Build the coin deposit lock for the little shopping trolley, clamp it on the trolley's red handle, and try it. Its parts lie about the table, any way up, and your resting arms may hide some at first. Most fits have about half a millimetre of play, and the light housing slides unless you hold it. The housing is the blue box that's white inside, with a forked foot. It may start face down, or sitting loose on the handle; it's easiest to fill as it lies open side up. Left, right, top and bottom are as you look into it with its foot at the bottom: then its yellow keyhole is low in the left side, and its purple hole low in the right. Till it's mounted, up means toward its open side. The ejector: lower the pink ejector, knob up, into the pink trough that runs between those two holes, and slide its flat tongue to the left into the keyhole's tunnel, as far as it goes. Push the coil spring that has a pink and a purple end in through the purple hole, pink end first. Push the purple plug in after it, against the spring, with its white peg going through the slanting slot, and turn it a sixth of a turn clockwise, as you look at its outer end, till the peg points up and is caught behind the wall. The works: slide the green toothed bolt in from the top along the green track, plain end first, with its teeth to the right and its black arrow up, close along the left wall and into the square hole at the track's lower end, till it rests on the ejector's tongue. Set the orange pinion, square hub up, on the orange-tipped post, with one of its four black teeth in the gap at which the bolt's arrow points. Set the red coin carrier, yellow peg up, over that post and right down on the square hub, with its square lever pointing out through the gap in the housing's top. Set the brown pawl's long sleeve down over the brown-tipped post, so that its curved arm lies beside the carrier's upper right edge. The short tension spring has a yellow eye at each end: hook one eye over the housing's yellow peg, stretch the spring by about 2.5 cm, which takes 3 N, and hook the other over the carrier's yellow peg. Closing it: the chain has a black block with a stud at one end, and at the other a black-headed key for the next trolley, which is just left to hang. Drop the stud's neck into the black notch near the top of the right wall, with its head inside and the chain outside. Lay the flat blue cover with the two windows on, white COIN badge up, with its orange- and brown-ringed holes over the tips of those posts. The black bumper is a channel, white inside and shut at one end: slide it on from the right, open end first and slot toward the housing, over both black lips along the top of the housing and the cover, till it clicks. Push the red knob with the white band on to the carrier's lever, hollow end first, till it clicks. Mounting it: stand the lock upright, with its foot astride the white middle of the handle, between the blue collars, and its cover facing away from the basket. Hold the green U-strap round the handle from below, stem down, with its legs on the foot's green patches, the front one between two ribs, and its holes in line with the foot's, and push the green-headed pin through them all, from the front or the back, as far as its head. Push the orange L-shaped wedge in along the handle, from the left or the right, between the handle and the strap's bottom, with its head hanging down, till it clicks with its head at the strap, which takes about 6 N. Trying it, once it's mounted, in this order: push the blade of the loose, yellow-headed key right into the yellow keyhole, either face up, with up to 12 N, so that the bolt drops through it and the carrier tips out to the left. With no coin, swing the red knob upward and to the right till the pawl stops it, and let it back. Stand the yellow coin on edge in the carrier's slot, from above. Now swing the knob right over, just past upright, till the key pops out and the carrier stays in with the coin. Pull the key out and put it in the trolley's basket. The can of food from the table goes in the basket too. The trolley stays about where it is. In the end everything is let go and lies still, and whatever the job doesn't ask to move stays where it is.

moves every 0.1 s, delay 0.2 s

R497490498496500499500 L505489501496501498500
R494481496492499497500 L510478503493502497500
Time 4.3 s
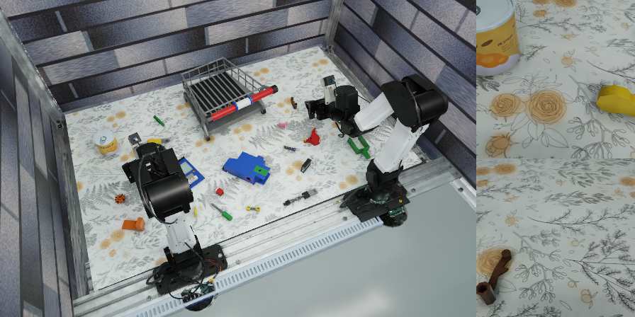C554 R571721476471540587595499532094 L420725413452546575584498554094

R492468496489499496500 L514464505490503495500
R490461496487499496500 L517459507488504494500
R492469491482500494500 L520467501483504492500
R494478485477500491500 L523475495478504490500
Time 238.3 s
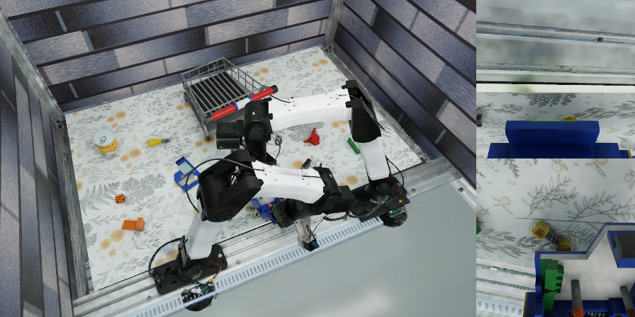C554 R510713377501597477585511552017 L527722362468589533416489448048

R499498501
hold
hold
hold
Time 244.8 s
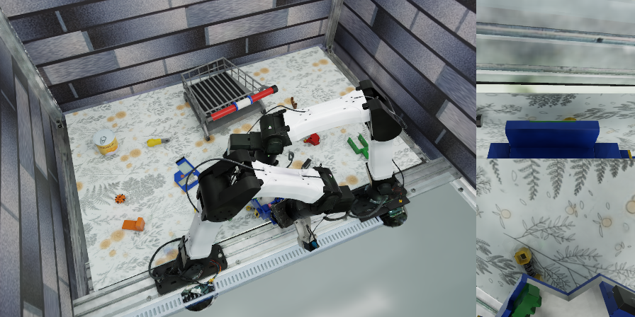C554 R511717380487599500547506588000 L527722362468589532416489447048

R502501501
hold
hold
hold
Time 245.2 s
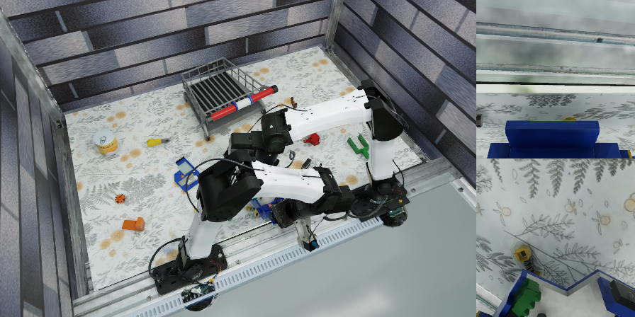C554 R512717380488599500547506588000 L527722362468589532416489447048

hold
R505496513501503501500
R511491526501505502500
R515486537502507503500
R510487531502506503500
R512487529503505503500
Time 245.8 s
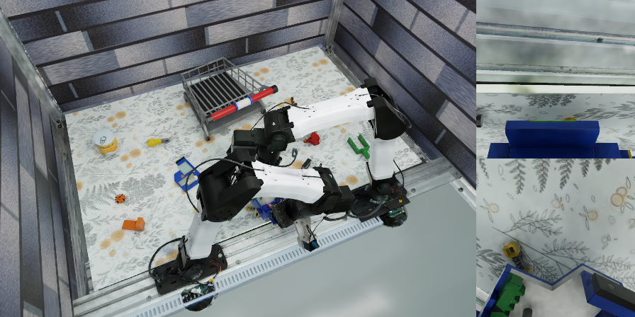C554 R515715386487599501550506586000 L527722362468589532416489447048

R515488529503506502500
R520486533504507502500
R514487528503507503500
R516487527504507503500 L498494511500496499490
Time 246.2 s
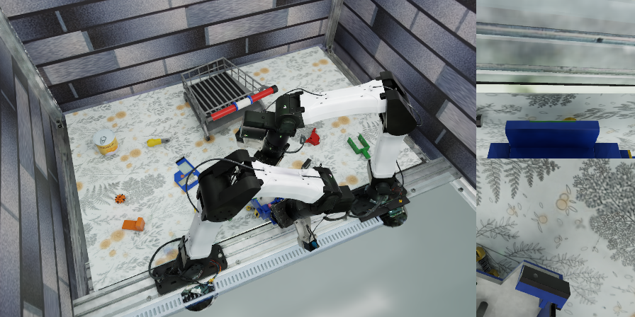C554 R520710395484599504556505582000 L527722362468589532416489447048

R518487528504507502500 L496488521500492497490
R522485532504509502500 L495483529501489496490
R517487527504508502500 L495485523501492497490
R519487525504508502500 L494491522500492498490
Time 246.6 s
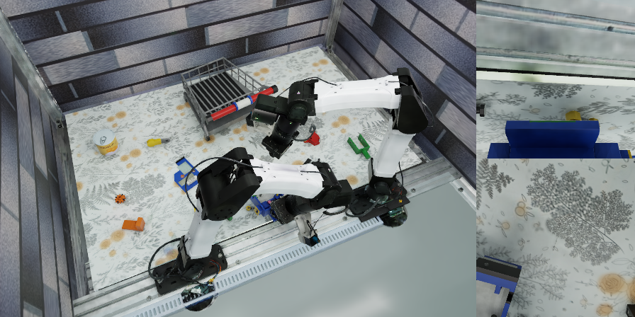C554 R525705405481598509563505577000 L527719368468590531420492441048

R522488525504508501500 L492497525500491498490
R526485529504510502500 L492499531501489497490
R521488525504508501500 L493501526501491497490
R522487522505508501500 L495508525501492497490
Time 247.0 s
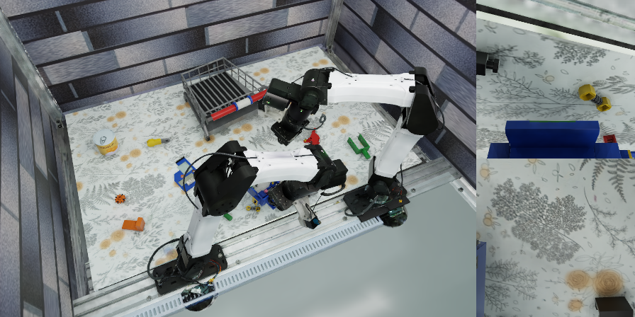C554 R532700413479597515570504571000 L524717376467590528427494432048

R524487522505509501500 L497514527502492496490
R529485526505512502500 L498519533502490494490
R523487522504510502500 L499517528502492495490
R524487519505510501500 L502517519502495495490
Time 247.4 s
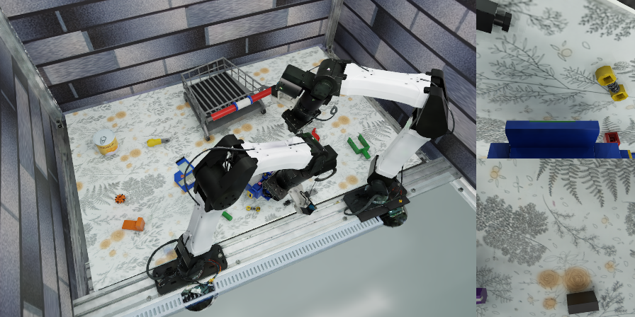C554 R540695420478595522577503563000 L521720383465591524435495424048

R527487517505510500500 L506519510502499496490
R530486519505512501500 L506521506502500496490
R526487516505510501500 L503522504
R522490510504509501500 L503519503
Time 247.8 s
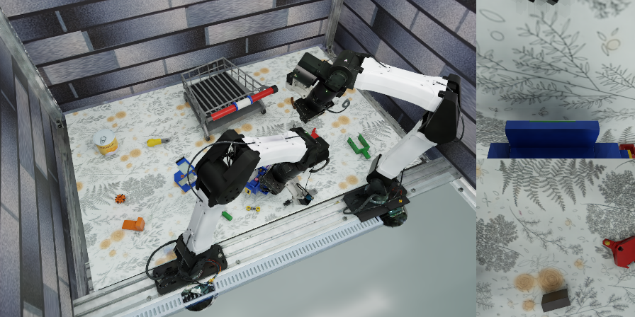C554 R549689426479593529584502555000 L520724388467591524439499421048

R518493505504508500500 L504515503
R517494504503509500500 L504513503
R515494504503509500500 L502512501
R512495504502508500500 L501511501
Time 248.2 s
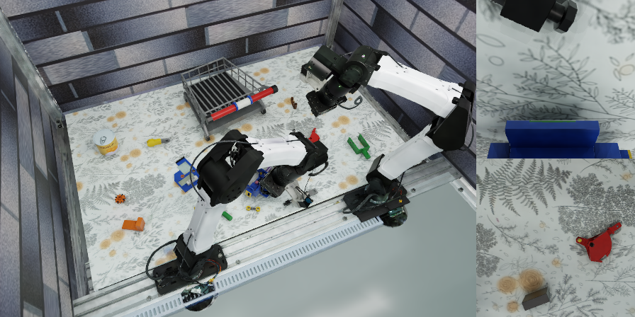C554 R555685427479592535587501549000 L521728388467591524439500421048

R510496504502508500500 L501510501
R509497504502507500500 L501510501
R508496504502507501500 L501510501
R508496504502507501500 L500510500
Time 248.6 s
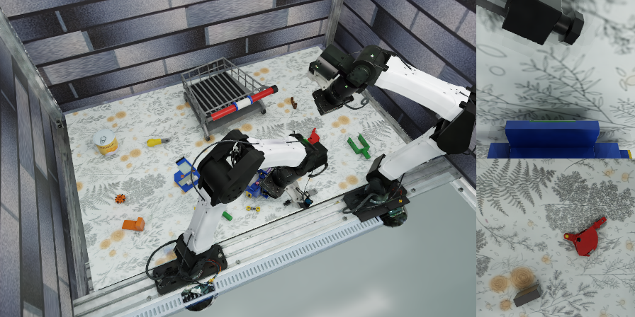C554 R559684427481591537590500545000 L521729389468591525439500421048

R506497504502506501500 L500509500
R504499504501505500500 L500508500
R501500504501504500500 L501507500
R500501505500504500500 L501507500
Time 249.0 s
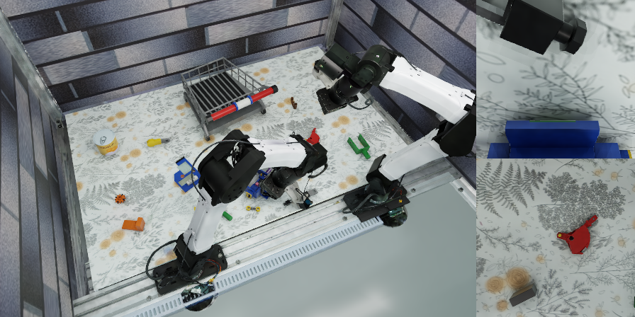C554 R561682427482590540591500542000 L521730389468591525439500421048

R499500505501504501500 L500506500
R499500505500503501500 L501503501
R498500504 L501502501
R497501503 L500502501
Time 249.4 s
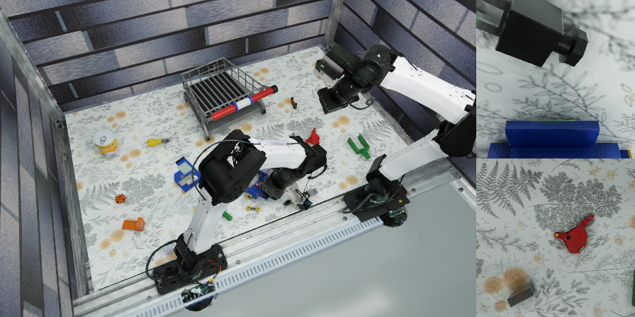C554 R562682427483590540592500540000 L521731388468591525439500421048

R496500502 L500502501
R497500502 L500502501
R497499501 L500502500
R498499501 L500502501
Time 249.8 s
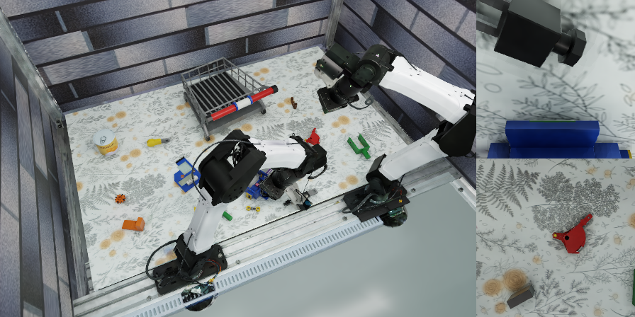C554 R562683428484590540592500538000 L521731388468591525439500421048

L500502500
L500502500
L500502500
L500502500
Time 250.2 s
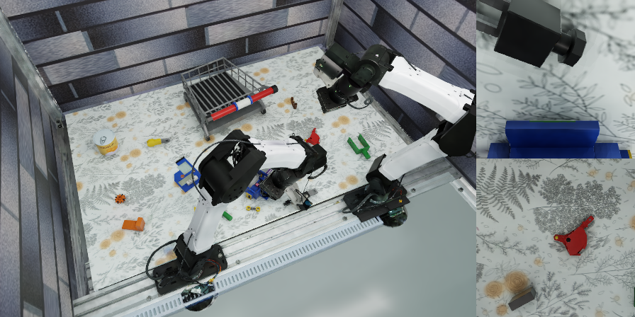C554 R561683428483590540592500538000 L521731388468591525439500421048

L500502500500500500518
L500502500500500500518
L500501500500500500513
hold
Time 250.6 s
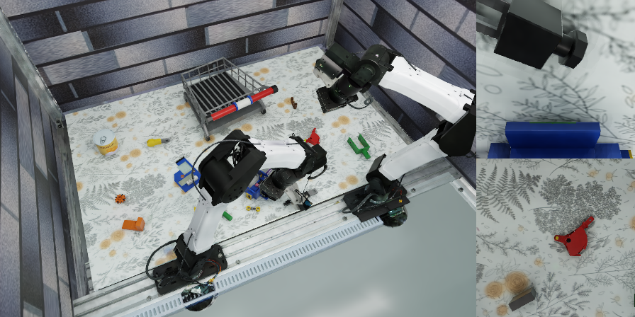C554 R561683428483590540592500538000 L521732389468592525439500421064

hold
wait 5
L502485497499499500500
L505470494499497500500
L506467494499497499500
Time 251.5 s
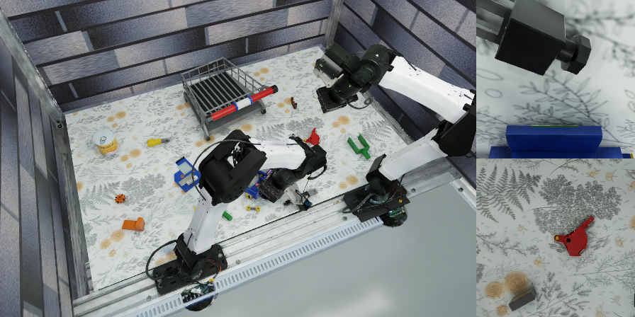C554 R561683428483590540592500538000 L521732388468591525439500421064

R494504499503494498500 L491471498498491497500
R487509497507488496500 L473477500496485496500
R487510498507487496500 L472480501496485495500
R485511497509485495500 L467480504497482493500
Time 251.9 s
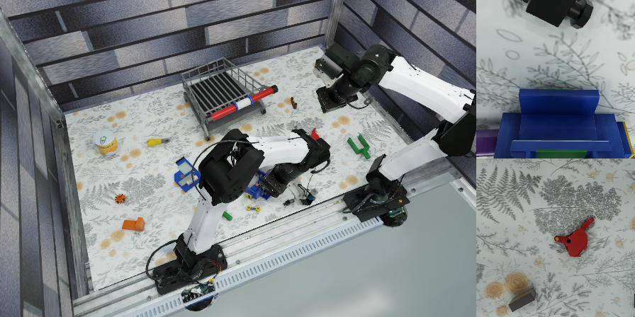C554 R560684428482590541591499541000 L520725389466592521443498418064

R483509499511484495500 L465484502497481492500
R485507499511486496500 L472488499497484492500
R485508499511485496500 L469489500498483492500
R484508499512484496500 L468489500498483491500
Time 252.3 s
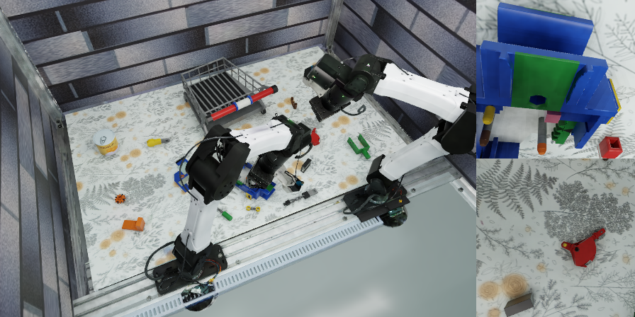C554 R555688426480588543583491556000 L507721393467594512460498408064

R486507498511486496500 L473491498499485492500
R484507497512485496500 L470490500499483491500
R483507497513484496500 L469490499500483491500
R485506498512486497500 L475491498500485491500
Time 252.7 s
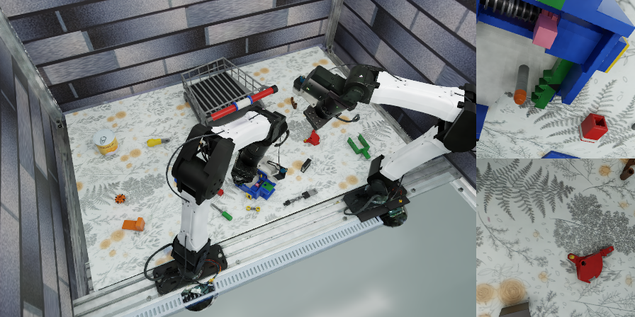C554 R551692425477585547573482566000 L496719395470595505476498403064

R485507497512486497500 L471491498500484491500
R483506496513485497500 L471491499501483490500
R485506496512487497500 L476492497500486491500
R484506495513486497500 L472492498502485491500
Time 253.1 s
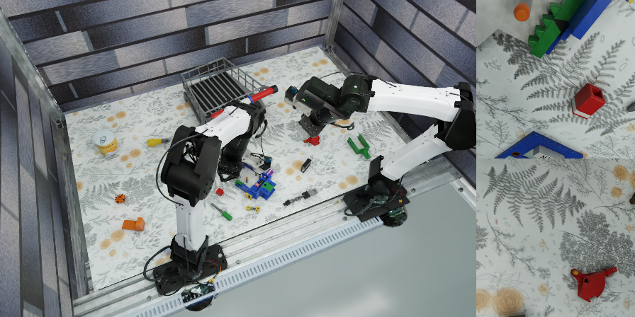C554 R546696423474582551560473575000 L485718395475597499494497400064

R483507495514485496500 L471492497502484490500
R485507495512487496500 L476493496502487491500
R485508494512486496500 L472492498503486490500
R484509493513485496500 L472492498504485490500
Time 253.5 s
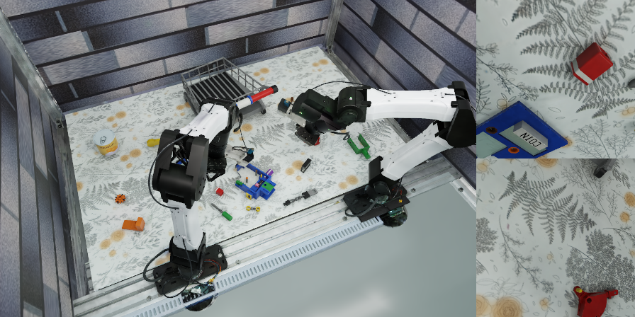C554 R542699420469578555546462580000 L472717395481598494514497401064

R486509493512487496500 L478493497504488491500
R485510492513486496500 L474493498505486491500
R483509491514486496500 L473493497506486491500
R486509492513488497500 L477494498506488491500
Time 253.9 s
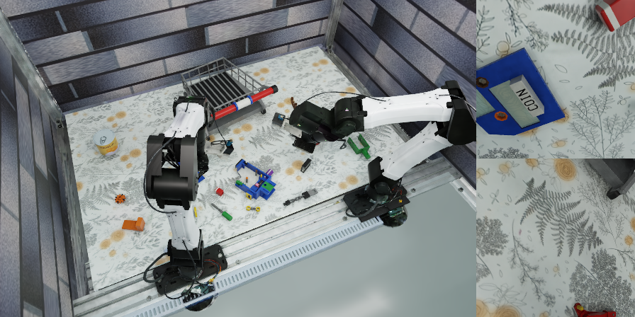C554 R538702417464574557533453582000 L461716394488599492531496405064

R485509491513487497500 L473493498507486492500
R485508490514486497500 L472493499508486491500
R486507491513488497500 L478494500508488492500
R486508489514487497500 L474494499509487493500
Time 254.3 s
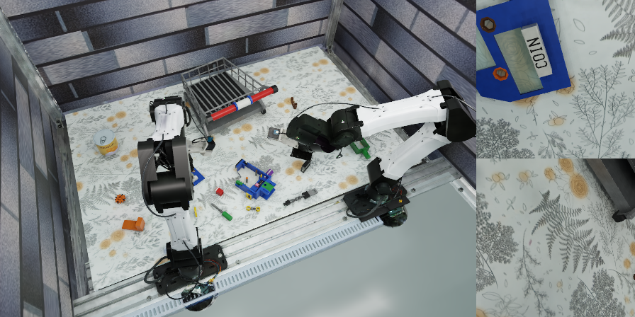C554 R535706414459569559518443580000 L450716392496600492547495412064

R486508489515487497500 L473493500510486493500
R488507490513488498500 L478493501509489493500
R488508489514488497500 L473493499510487494500
R487508488515487498500 L471493500511486494500
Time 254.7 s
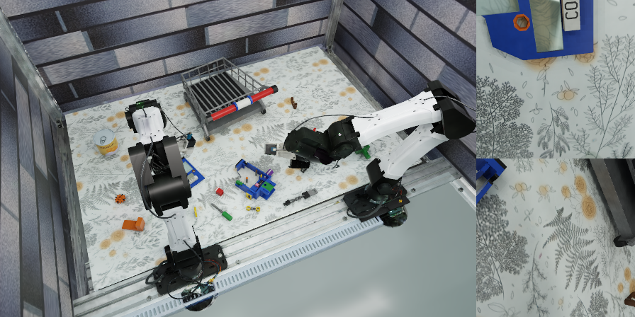C554 R531710410453565560503433574000 L439716388502600495562495422064

R489507488513488498500 L476493503511488495500
R490507487514488498500 L471493502512486496500
R489506486515487498500 L469493503512486496500
R490506488514489498500 L474493505512488496500
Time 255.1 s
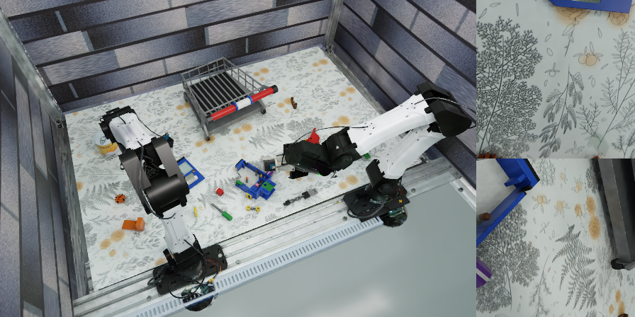C554 R529714406448560561491425566000 L429716384507600500574495433064

R491507487515489498500 L469494503512487497500
R490506486516488499500 L468495502513486497500
R492505487514489499500 L472495504512488498500
R493505488514490499500 L469495502512487499500
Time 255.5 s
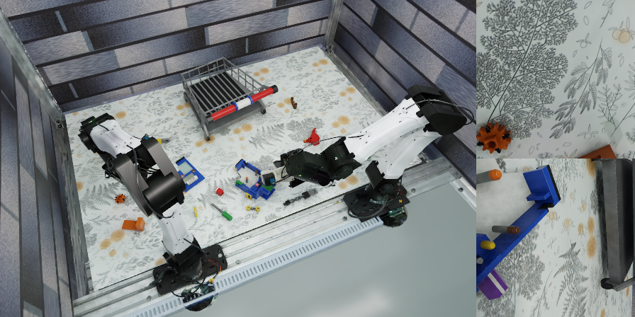C554 R526717401442554561479418553000 L419716381510599507584495447064

R492502488513490500500 L472496504512488499500
R493503487513490500500 L472496504512488499500
R495502491510493501500 L478496506511491500500
R497498495507497502500 L484500510510494501500
